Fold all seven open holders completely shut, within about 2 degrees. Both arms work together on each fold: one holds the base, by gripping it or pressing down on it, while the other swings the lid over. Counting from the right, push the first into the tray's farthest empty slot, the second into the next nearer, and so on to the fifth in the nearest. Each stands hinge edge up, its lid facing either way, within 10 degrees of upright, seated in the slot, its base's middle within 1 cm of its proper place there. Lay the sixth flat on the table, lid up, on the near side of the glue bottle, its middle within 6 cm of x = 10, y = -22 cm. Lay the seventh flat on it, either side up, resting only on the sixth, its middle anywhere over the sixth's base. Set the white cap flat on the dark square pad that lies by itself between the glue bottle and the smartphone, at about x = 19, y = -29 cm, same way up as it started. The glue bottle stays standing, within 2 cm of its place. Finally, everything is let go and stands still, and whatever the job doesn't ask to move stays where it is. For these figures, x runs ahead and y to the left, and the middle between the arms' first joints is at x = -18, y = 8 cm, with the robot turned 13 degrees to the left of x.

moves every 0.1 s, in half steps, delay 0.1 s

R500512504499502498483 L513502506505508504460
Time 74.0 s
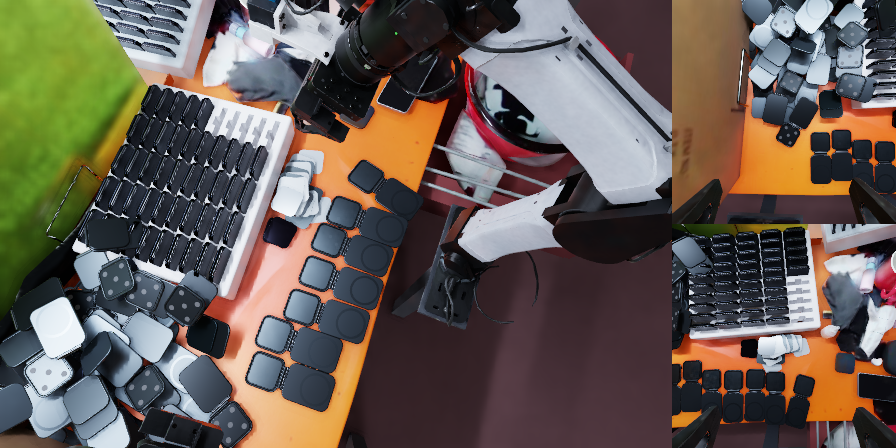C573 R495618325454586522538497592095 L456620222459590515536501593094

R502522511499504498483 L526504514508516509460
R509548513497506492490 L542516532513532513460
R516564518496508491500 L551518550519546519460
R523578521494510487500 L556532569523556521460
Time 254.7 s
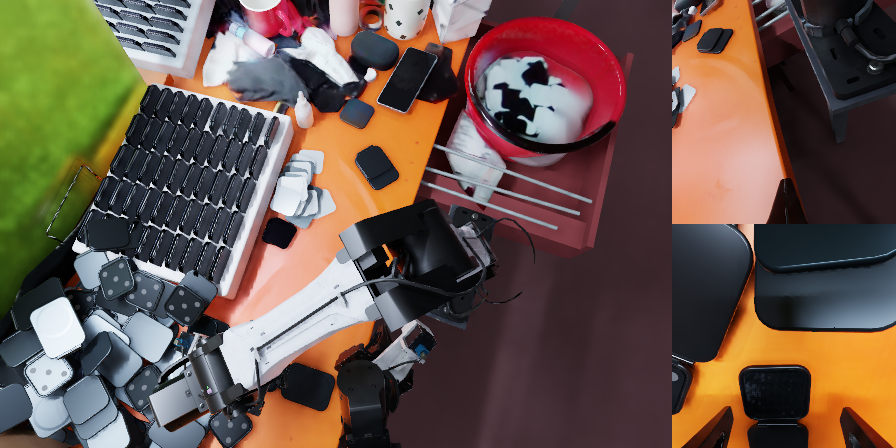C573 R471691246498600505533496594077 L519685260523564574575536445000

hold
R495502496498498501500
R490504495498494501500
R486506493498494501500
R479506490497494502500
R479506490496496505500
R482508490497498507500
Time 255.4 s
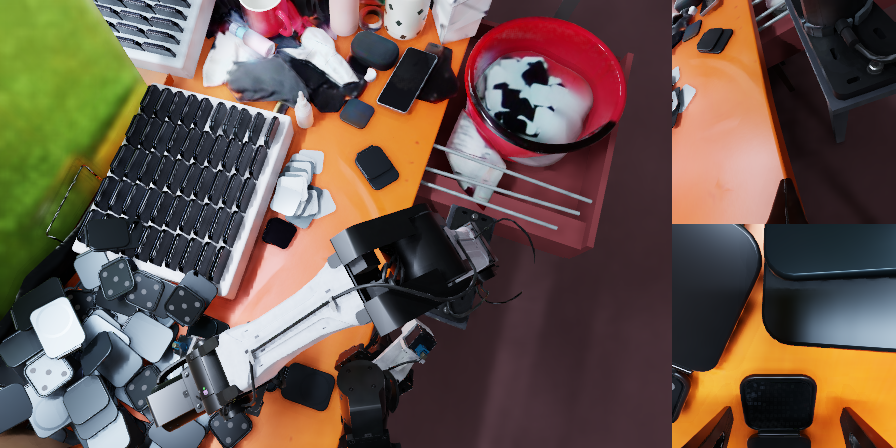C573 R470694246499600504530497595077 L519685260523564574575536445000

R488514493
R495522496
R502522499500500500500
R508520502502500496500
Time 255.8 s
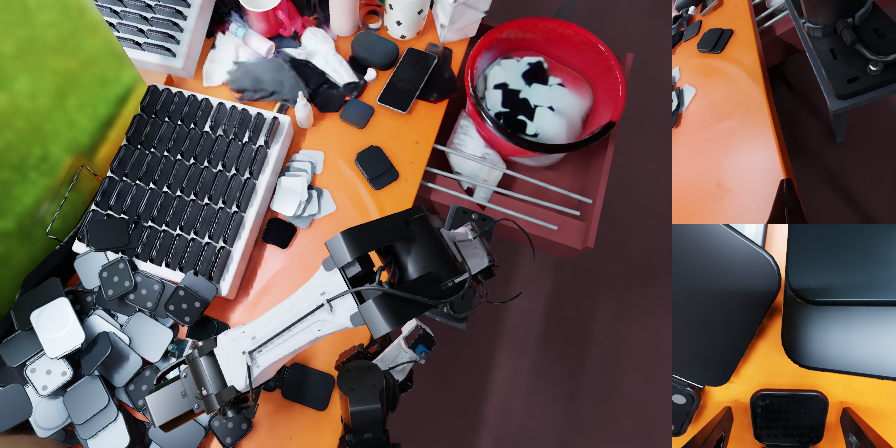C573 R468695245496600503530499595077 L519685260523564574575536445000

R507512503
R507506503
R507506503
R507506503
R507506503502500499492
R507506503502500499492
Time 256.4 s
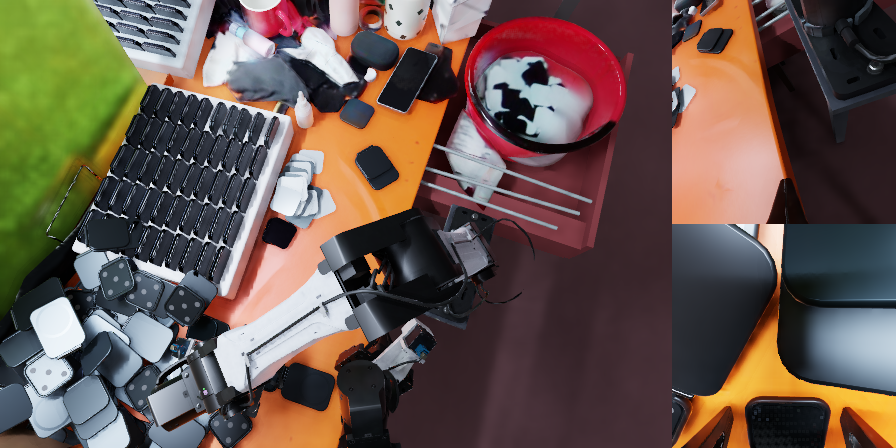C573 R468697245497600503530498595076 L519685260523564574575536445000

R507506503501500497479
R507506500501500497483
R507506500501500497483
R506504501501500497489
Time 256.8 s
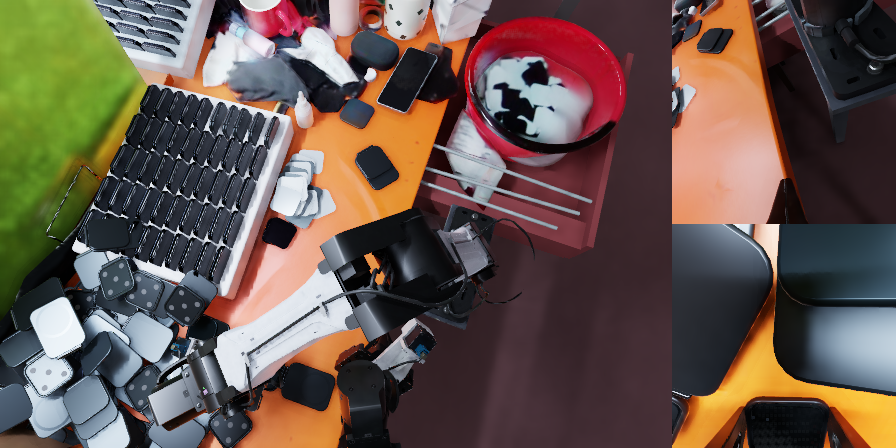C573 R468697245497600503530498595057 L519685260523564574575536445000

R506500498501500497490
R505496497501500497490
R505488497
R504480500
R507474500
R510466501
R516458502500502500490
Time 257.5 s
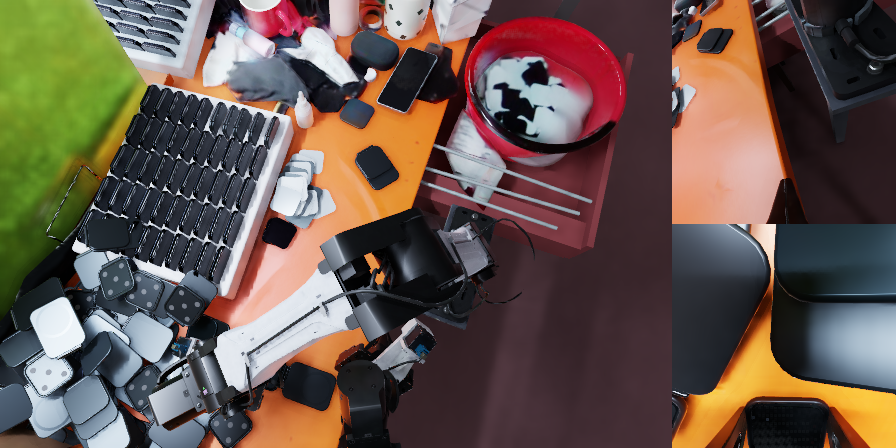C573 R469697245498600504530497595056 L519685260523564574575536445000

R518450502498504504490
R533454510497504507490
R544458512497502509490
R536462529497500509490
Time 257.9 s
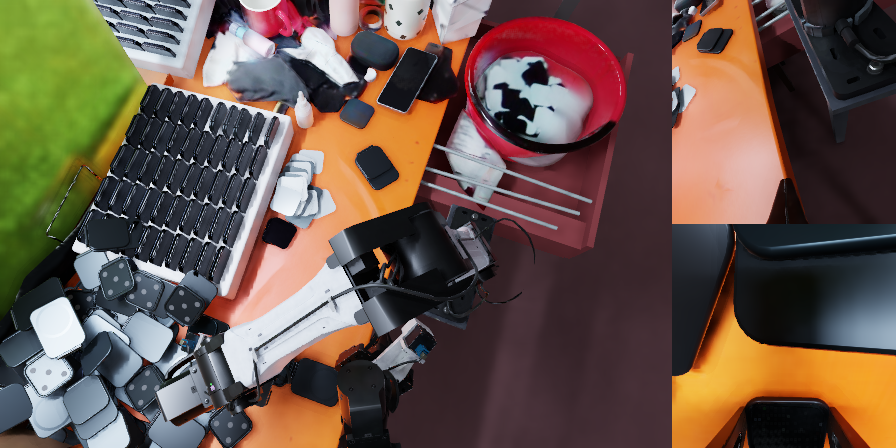C573 R474696248500600505530495595056 L519685260523564574575536445000

R521466544497500509490
R507468555495500510490
R503468564495500510490
R503468564497498509490
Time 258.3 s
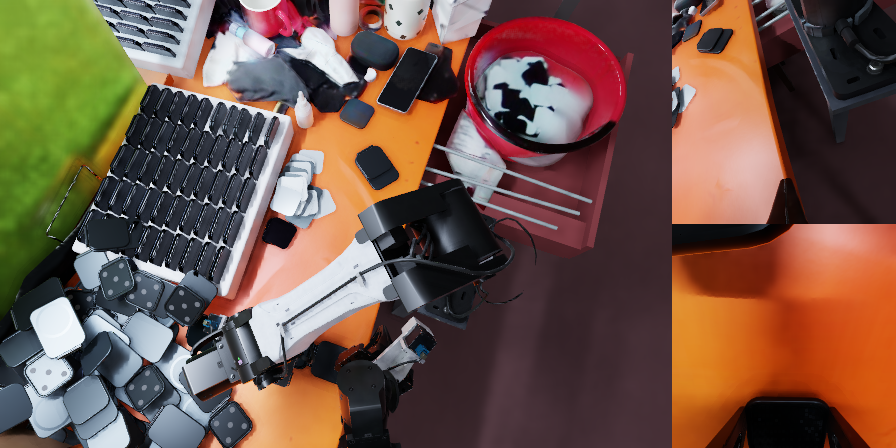C573 R481695256501600505531495595056 L519685260523564574575536445000

R503468560497496509490
R503470560497496509490
R505472563497496509490
R503472556498496511490 L489500502
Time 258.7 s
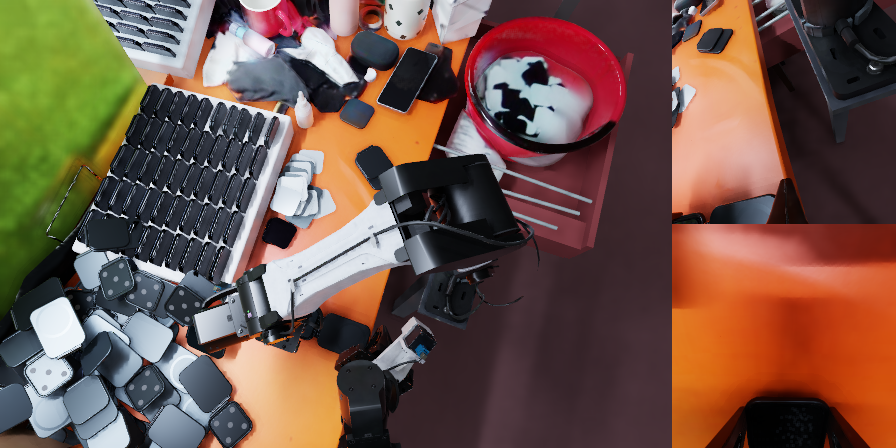C573 R484694267502600505533495594056 L519685260523564574575536445000

R500472548498496511490 L480502506501502497500
R493476533499496513490 L469502511502506496500
R490482525499498513490 L457498518507508496500
R488488515498498511490 L462486527512512497500
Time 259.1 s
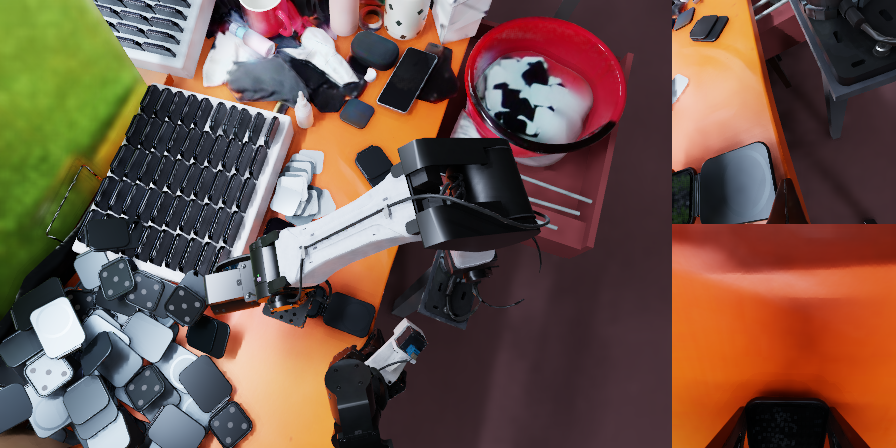C573 R486694275501600504533496594056 L516688258525566571576532444000

R485492507498500511490 L468476532516512499500
R485492503498500511490 L477476531517512501500
R486492500499500510490 L481482526516510502500
R487494499498500508490 L487490520513508501500
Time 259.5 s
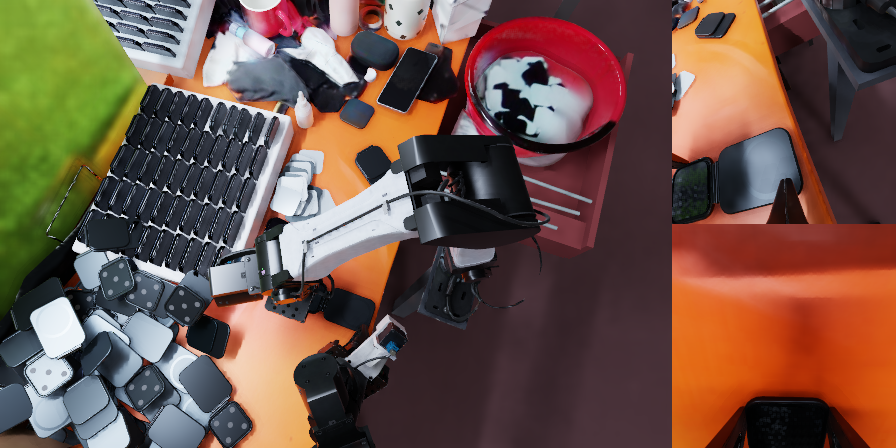C573 R486696277500600504533497594056 L511689261528564572575532442000

R487496499498500508490 L490490518511506502500
R493498500499500506490 L492488517511504502500
R497500499 L492486517510502501500
L491486515508500502500
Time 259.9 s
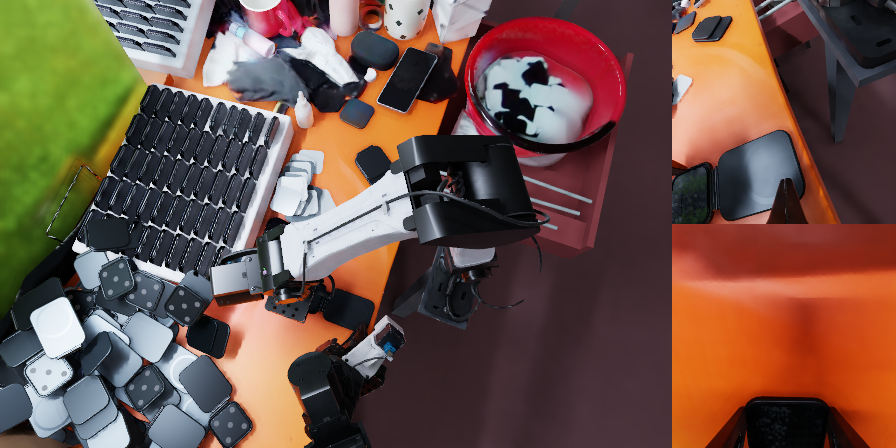C573 R486697277499600503533497594056 L511690261531562572573533440000

L490488514507500500500
L491488513507500500500
L490488511506498501500
L490488511506498501500
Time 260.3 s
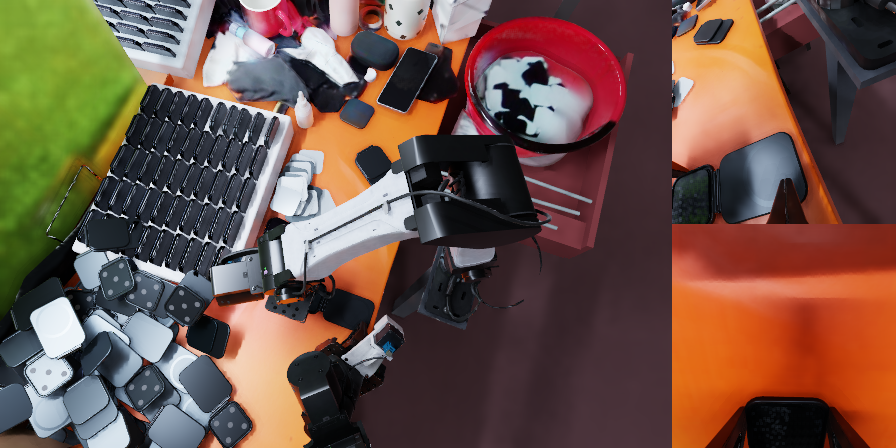C573 R486697277499600503533497594056 L511690262531562572573534440000

L492488510
L492488510
L495492508
L498496504
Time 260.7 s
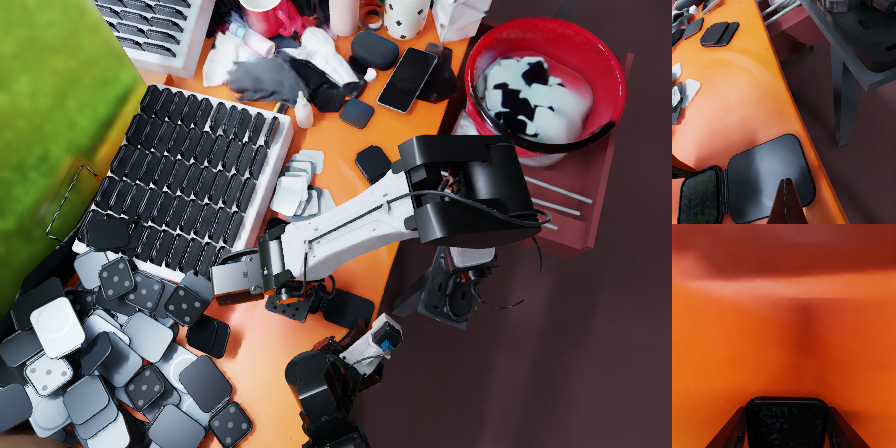C573 R486697277499600503533497594056 L510689263530561574573535441000

hold
hold
hold
L504506495
L509514492
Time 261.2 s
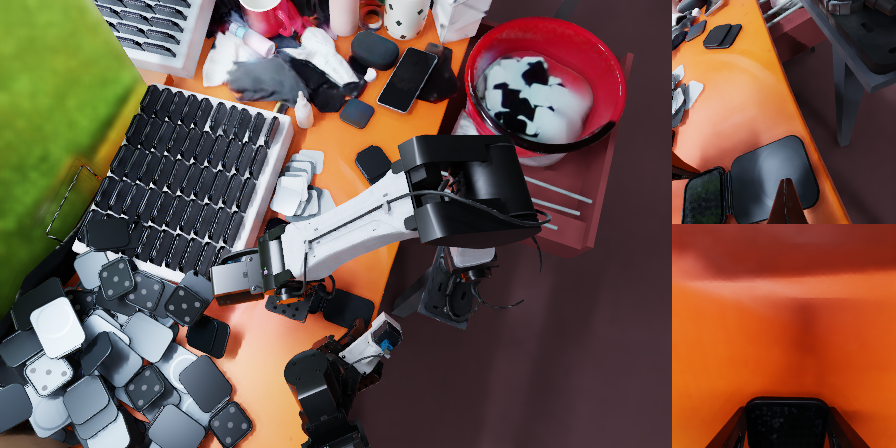C573 R486697277499600503533497594056 L510688263530560574573536442000

L509522487
L510532479
R496500500 L508534476
R494500502 L509530477
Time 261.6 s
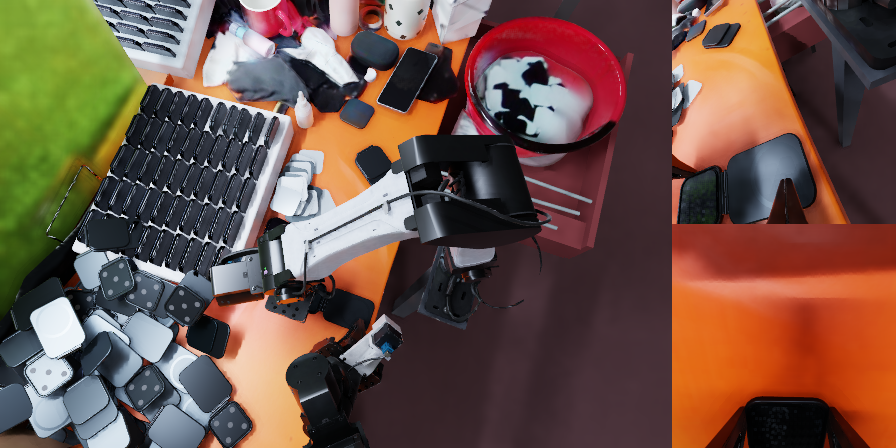C573 R486697277499600503533497594056 L510690262530559575573536442000

R487498501501500509490 L506526480
R481496503504502514490 L506524480
R473490503507504526490 L506528477
R464484504513504539490 L505528475494500499500
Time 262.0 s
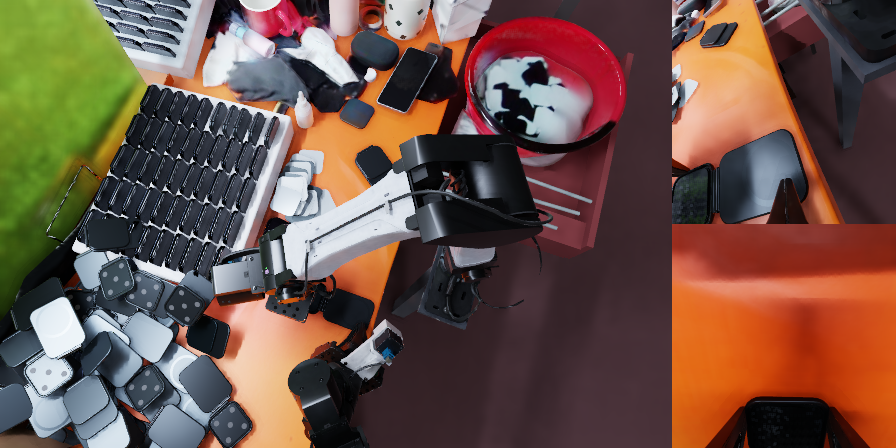C573 R486697277497600503533498594056 L510692262530558576573538443000

R462474508518506553490 L505528475492500498500
R459466507521508562490 L505528475489500498500
R464460507523510569490 L505528475489498498500
R467456505523510573490 L507528474487498499500
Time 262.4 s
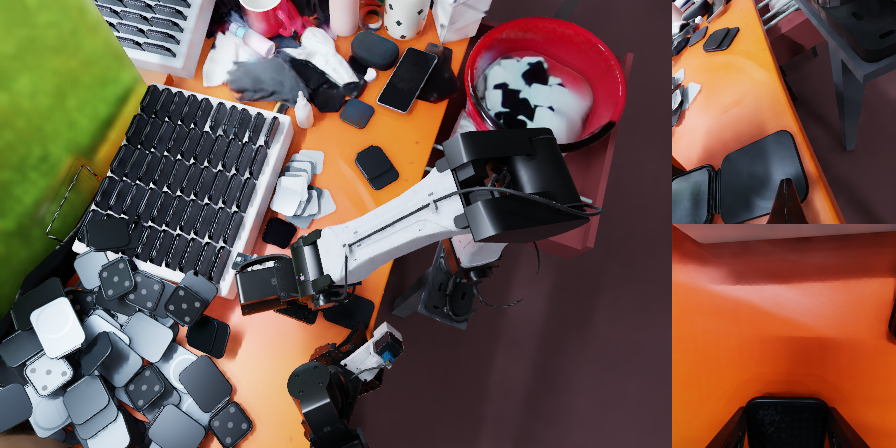C573 R486694277478597510533498594056 L510692262530556577572540443000

R474454505522512571490 L505528475486498497500
R479454504521512570490 L506528477486498497500
R485458503519510562490 L506528477486498497500
R492464503515510557490 L505526478486498497500
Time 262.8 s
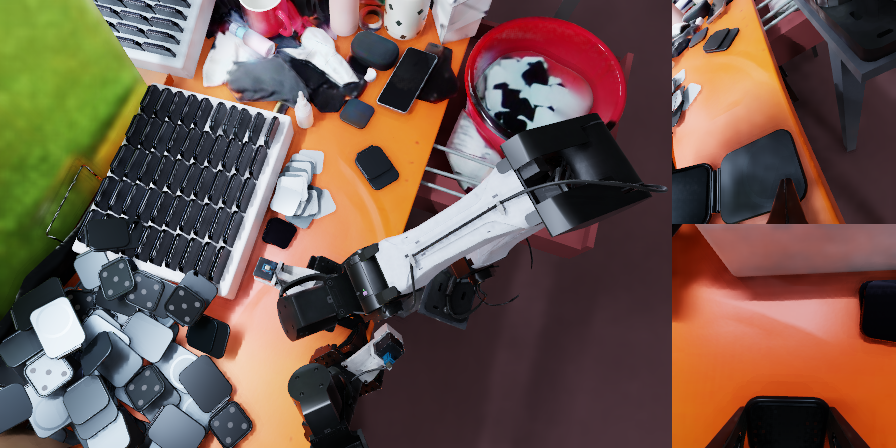C573 R486691276450584520534497594056 L511692261530555578572540443000

R498472501512508545490 L504524481488498496500
R504480502509506532490 L504524483488498496500
R504488502506504520490 L504522483488498496500
R507494503504502509490 L505522482488498496500
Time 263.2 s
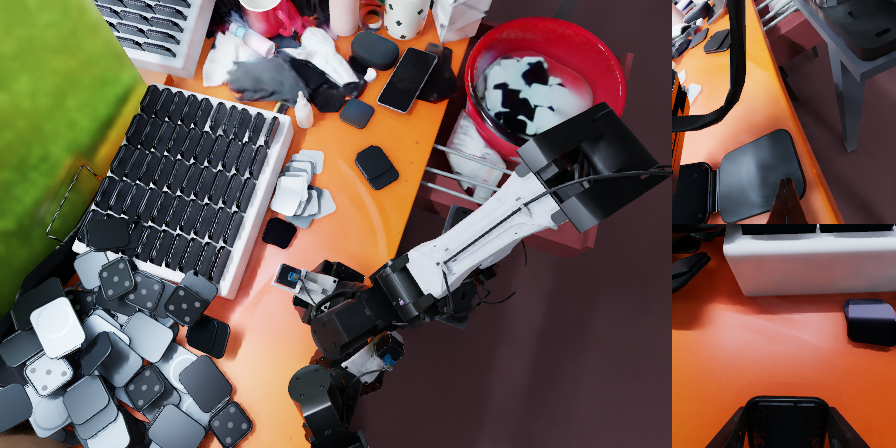C573 R487689276435572526534497594056 L511692261530555578572541443000

R507496503502502503531 L505522482488498496500
R505498504501502502531 L505522482488498496500
R502498503498502497521 L505522482488498496500
R493494500495500496500 L505522482488498496500
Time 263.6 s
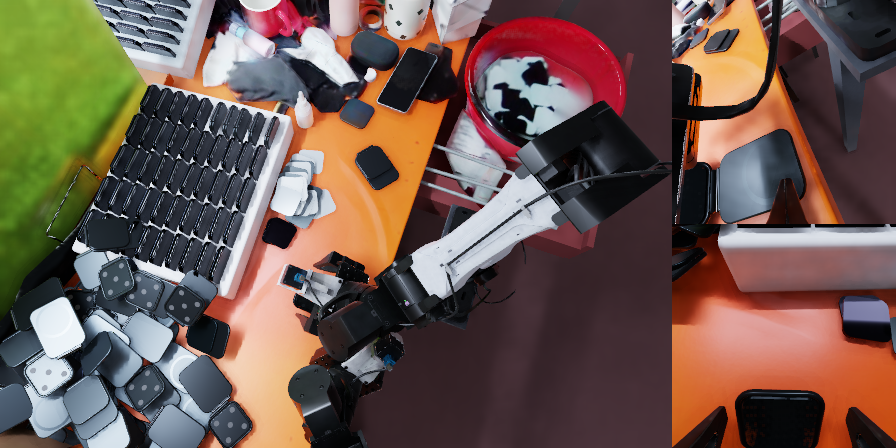C573 R489690277435571528534495594085 L511692261530555578572541443000

R484492501490500485500 L506520484488498496500
R474490500486500475500 L506520484488498496500
R465486497482500464500 L506520484488498496500
R462486493477496458500 L504520483488498496500
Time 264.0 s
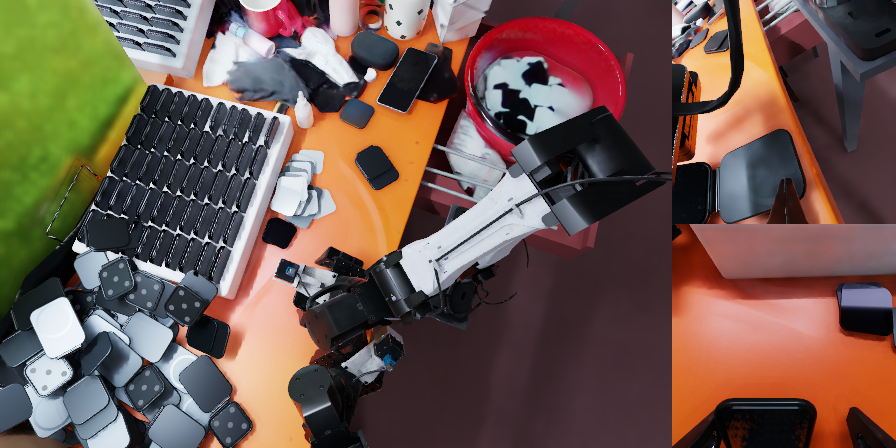C573 R488692279445579526536494593086 L511692261530555578572541443000

R470490493476494451500 L504520483488498496500
R480492494475494447500 L505522482488498496500
R486494493476494449500 L505522482488498496500
R490492492479494452500 L505522482488498496500
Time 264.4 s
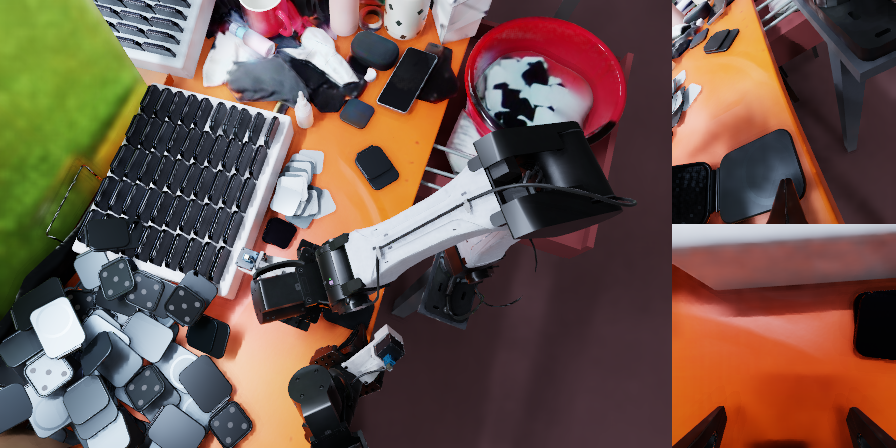C573 R482692280467593518536495593086 L511692261530555578572541443000

R497490492482494464500 L506520484488498496500
R500486493485494474500 L506520484488498496500
R502484492490496485500 L506520484488498496500
R496482493494496494500 L504520483488498496500
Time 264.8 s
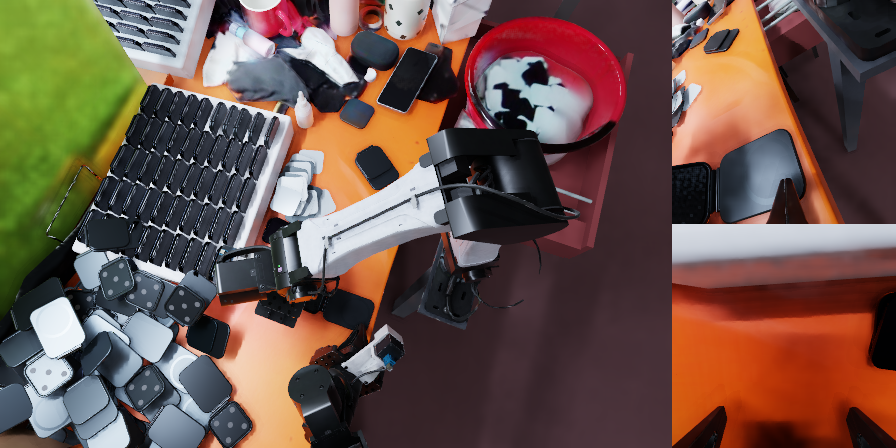C573 R481693279485598510534496594086 L511692261530555578572541443000

R494482494497498499460 L504522483488498496500
R491480497498498501460 L505520482488498496500
R487480499498500504468 L505520482488498496500
R487480499500500504489 L505522482488498496500
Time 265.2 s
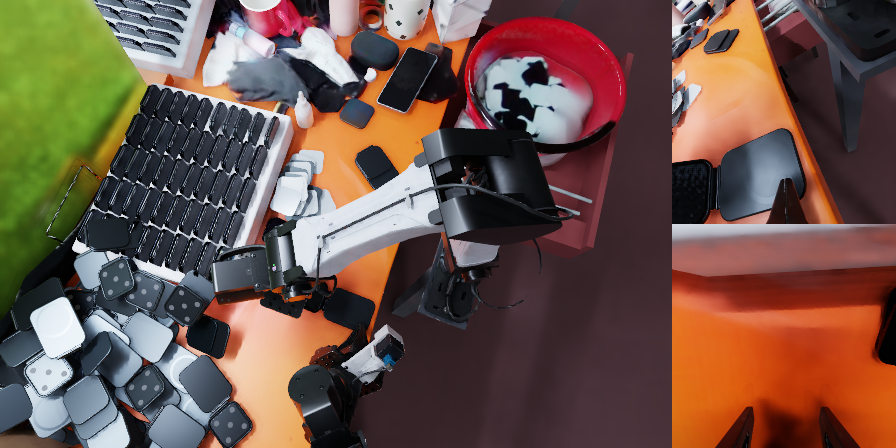C573 R482693279488599508533497594045 L511692261531555578572541443000

R490484499499500503494 L505522482488498496500
R494488499 L505520482488498496500
R494490499 L505520485488498496500
R496494498 L505520485488498496500
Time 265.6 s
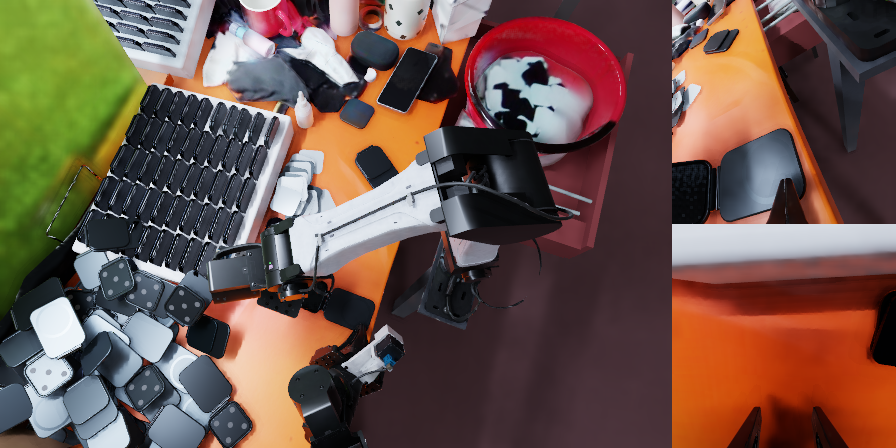C573 R481691279488599508533497594037 L511692261531555578572541443000

R496494498 L504520483488498496500
R494494499 L505520482488498496500
R496494500 L506520484488498496500
R497496499 L506522484488498496500
R497496499 L504522483488498496500
L504522483488498496500
L506520484488498496500
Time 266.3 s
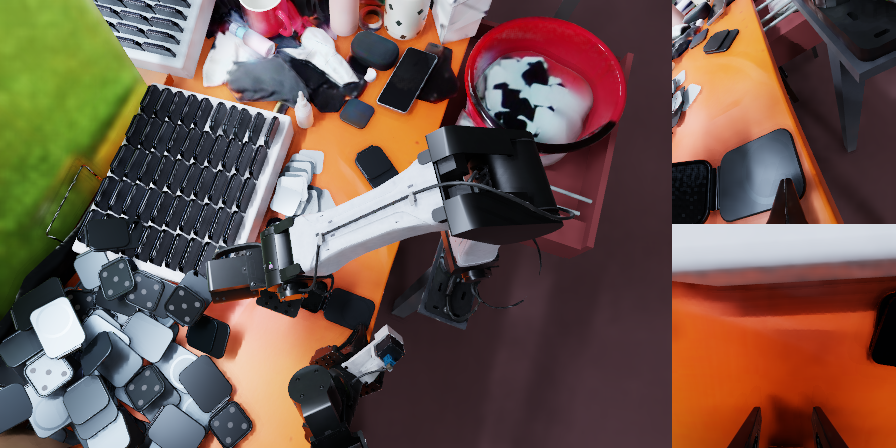C573 R481691279487599508533497594037 L511692261531555578572541443000

L505520485488498496500
L504520483488498496500
R504502500 L504520483488498496500
R506502498501502502500 L505520485488498496500
R512504500 L505520485488498496500
R517506501 L505520485488498496500
R524510501500504496500 L505520485488498496500
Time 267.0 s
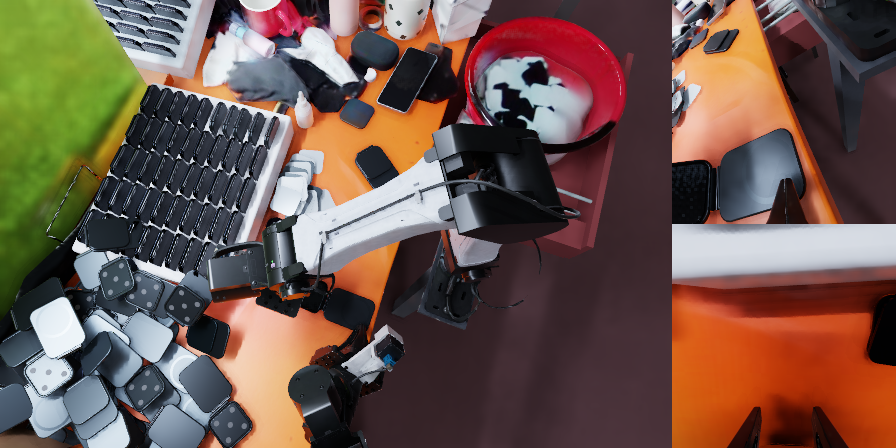C573 R480689279485599507533498594037 L511692261531555578572541443000

R527508497501504494500 L505520485488498496500
R530504495500504493500 L505520485488498496500
R536502493500502493500 L505520485488498496500
R541500493500502488500 L505520485488498496500
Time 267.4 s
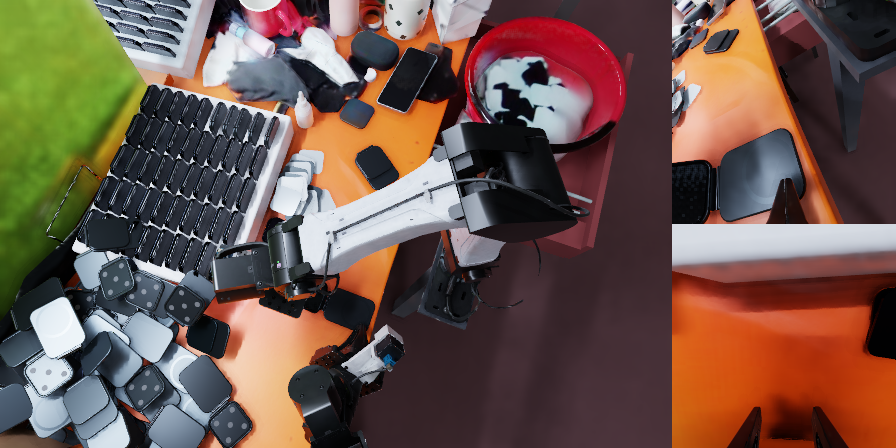C573 R482688278485599507534499594037 L511692261531555578572541443000

R545498492497502485500 L505520485488498496500
R550498489497504481500 L505520485488498496500
R558496486495504477500 L505520485488498496500
R566498484493504471500 L505520485488498496500
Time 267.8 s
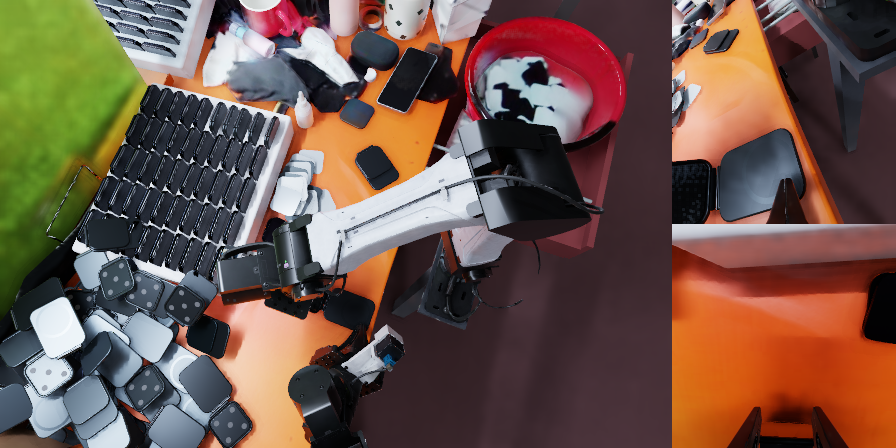C573 R484686277486599506533499594037 L511692261531555578572541443000

R574500481492504465500 L505520485488498496500
R585506476490502459500 L505520485488498496500
R591508472489502457500 L505520485488498496500
R585518474489502457500 L505520485488498496500
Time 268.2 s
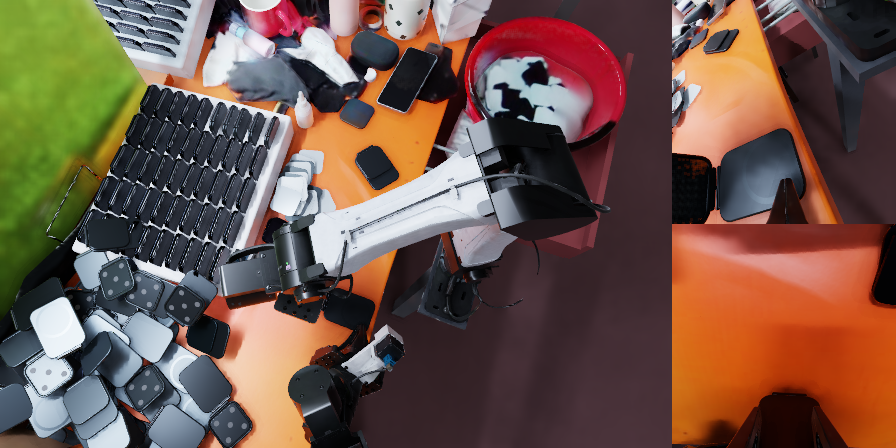C573 R491685274497600502533500594037 L511692261531555578572541443000

R579524478489504457500 L505520485488498496500
R564536480488504463500 L505520485488498496500
R556546480490504466500 L505520485488498496500
R546550487493502474500 L505518485489498498500
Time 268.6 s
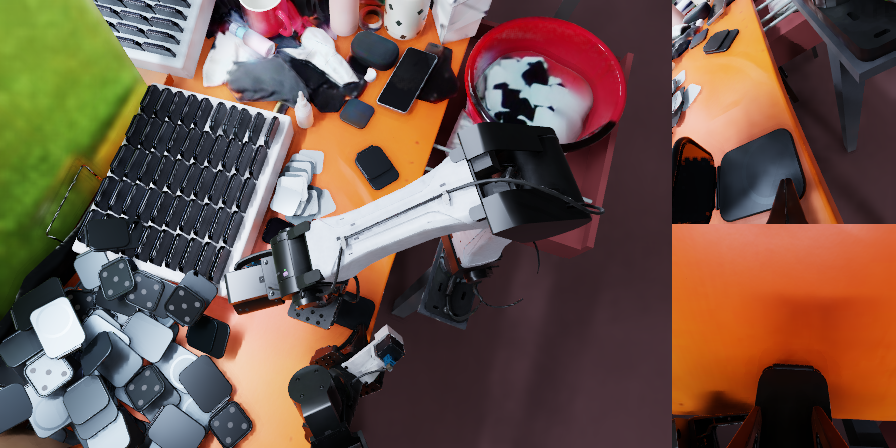C573 R499686271510599495533501594037 L511692261531555578572541443000

R540552491496502479500 L505518485489498498500
R530550495499502484500 L506514487489498498500
R525548498501502487500 L505510490489498498500
R523542499502502489500 L507504493489498498500
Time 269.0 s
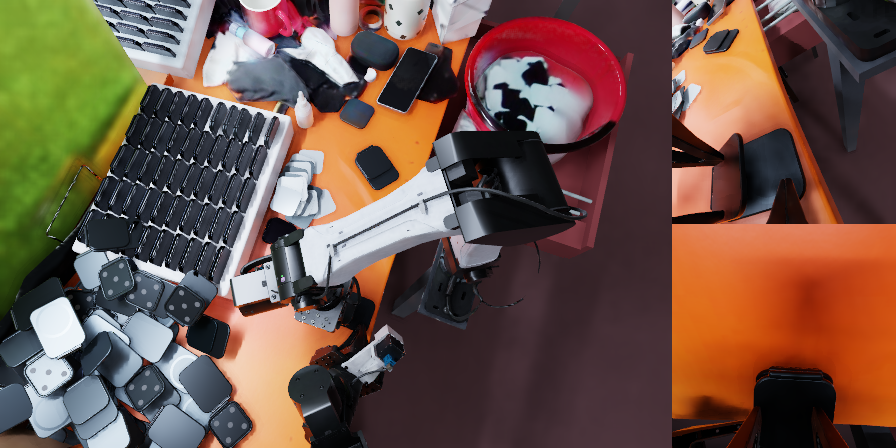C573 R502691269517598493534501594037 L511692261531555578572541443000

R527536502503502486500 L508500497492498498500
R527528502503502486500 L507494500
R527524502503502486500 L506488506500500500500
R528522503503502486500 L505482508504500500500
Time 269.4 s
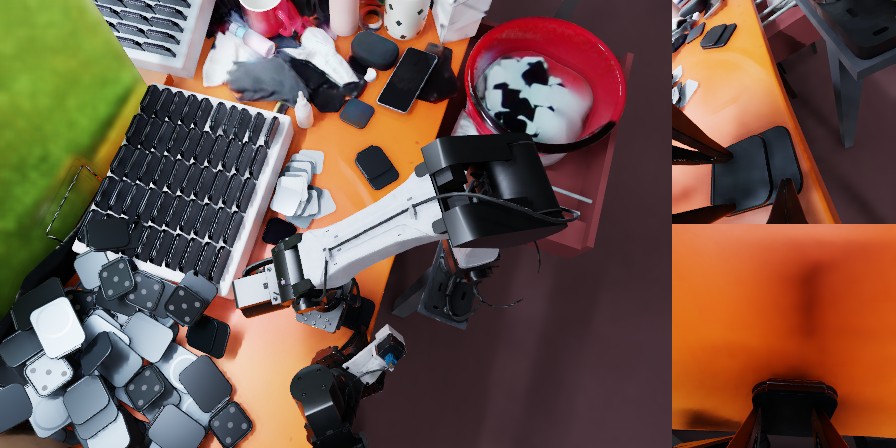C573 R503693269517598493533501594037 L511692260529558576572539443000

R528522503503502486500 L503478512507500500500
R528518503503502486500 L504472514510502501500
R528514503503502486500 L504468517511502502500
R527500504503502486500 L503462519515502505500
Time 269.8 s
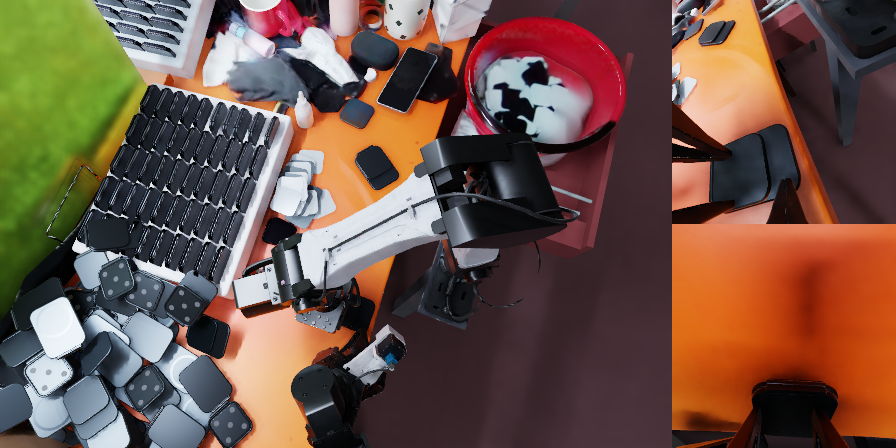C573 R503694269518598493533501594037 L511692259529559576572538443000

R527490504503500486500 L504456524518502505500
R525486505503500486540 L502448529523504506500
R522482508502500489540 L501438535528504506500
R510486505502502492524 L497432540530504507500
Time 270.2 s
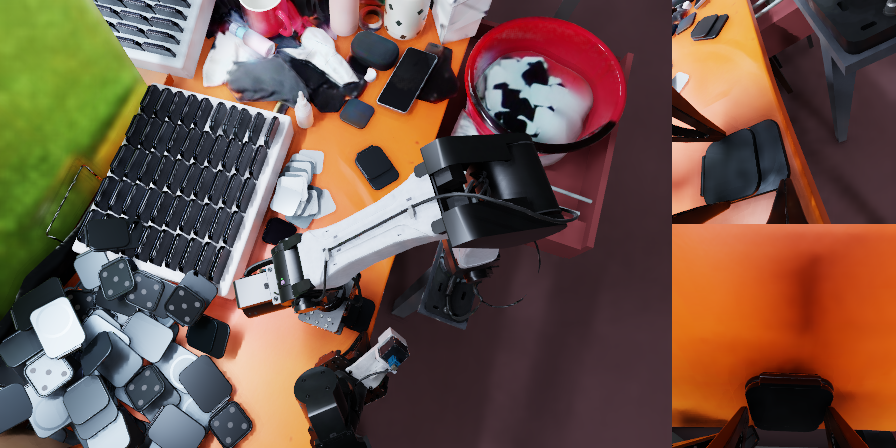C573 R505693270521598494534499594065 L512693258529561574573536442000

R504488502 L496426545533504507500
R499490503 L497428547533504507500
R498492501 L497432547533504507500
R498492501 L497432547533504507500
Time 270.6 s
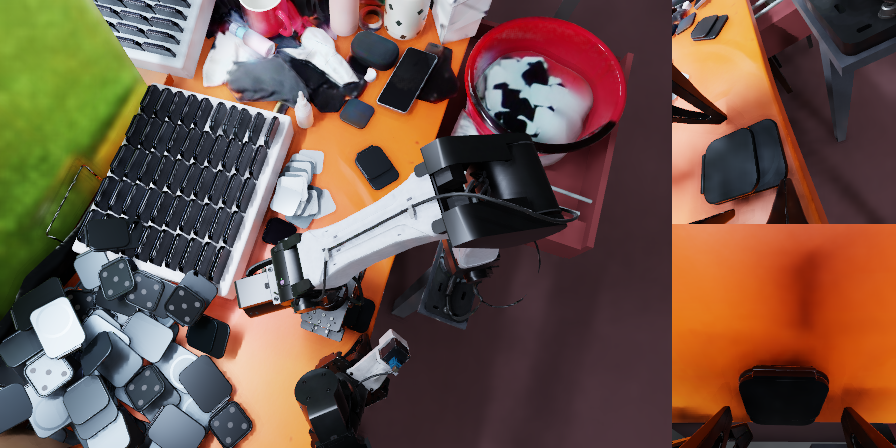C573 R506693270523597494534498594078 L512692257529561574573536442000

R498492501 L494432547533504507500
R498492501 L494432547533504507500
R498494501 L494432547533504507500
R501496502 L496434545533504507500
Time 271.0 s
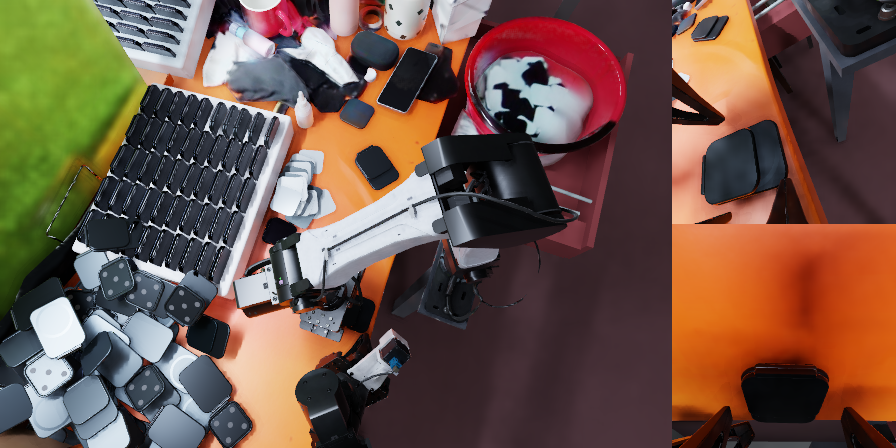C573 R505692270523597494534498594078 L512691258528560574573537442000

L496444541528504506500
L496454534523504506500
L495466525517504504500
L497478514511502502500
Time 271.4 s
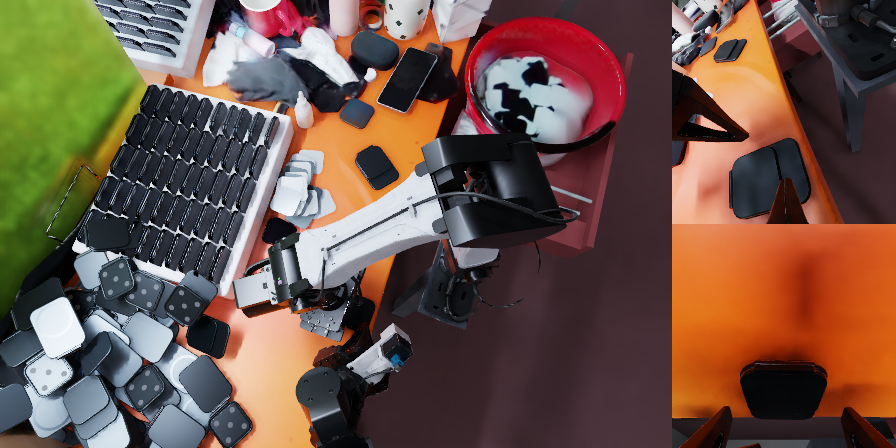C573 R506691270524597494534497594078 L512686262528554579571544445000

L499490506506502501500
hold
hold
hold
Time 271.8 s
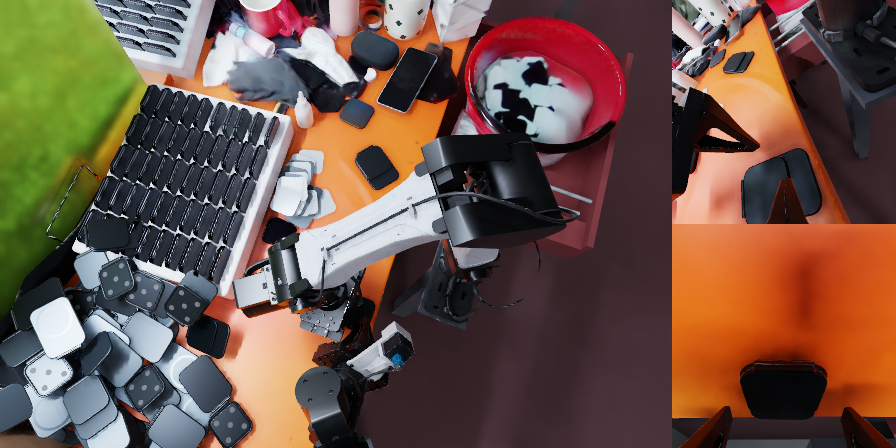C573 R506691270524597494534497594078 L512684263529551581570547446000

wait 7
R493510497499500506500
R487520494498502508500
R491528497499502506500
R502532499
R513528501501500497500
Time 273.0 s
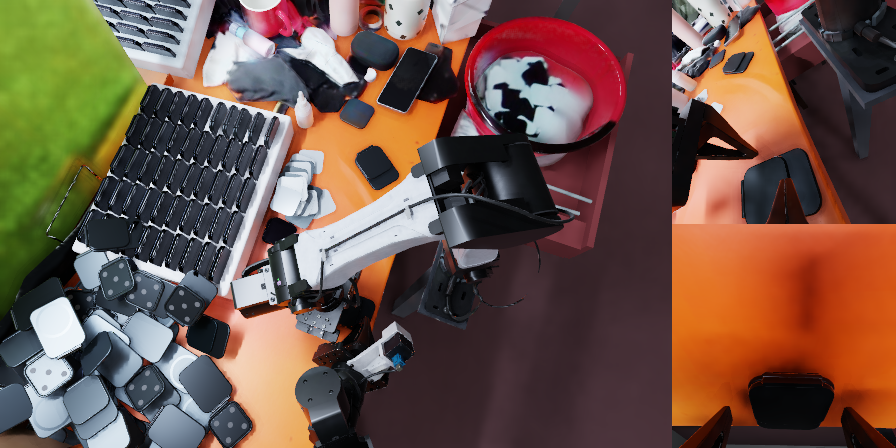C573 R504693270521598493534499594078 L512684263529551581570547446000

R514520503
R511512502
R510510501501500497500
R510508501
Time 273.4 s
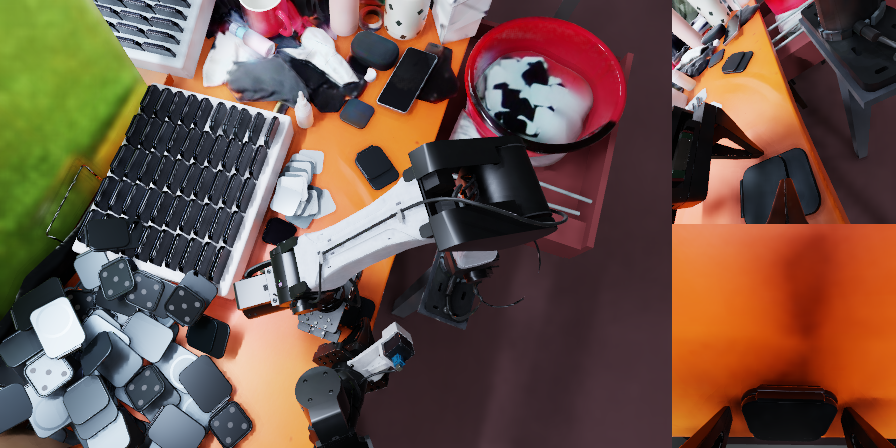C573 R504695270521597493535499594078 L512684263529551581570546446000

R510508501
R510508501501500497488
R510508501501500497488
R509506499499500498478
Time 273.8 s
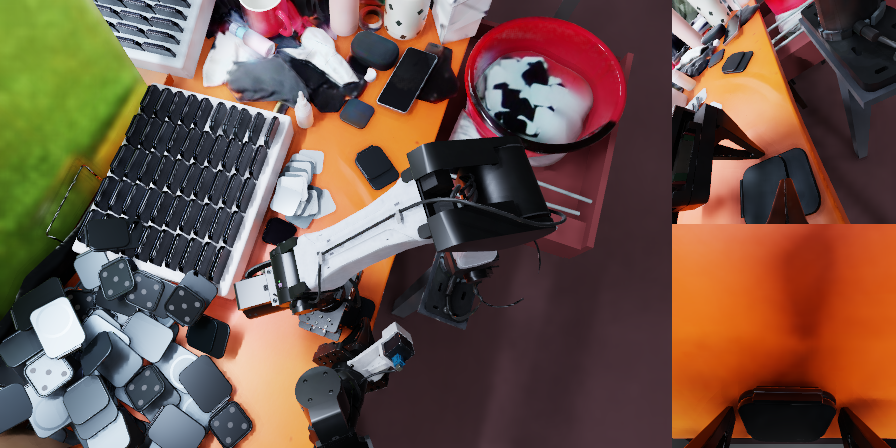C573 R505696270522597494535498594071 L512684263529551581570546446000

R507506500499500498485
R507506500499500498488
R507506500499498498490
R509494499499498498490
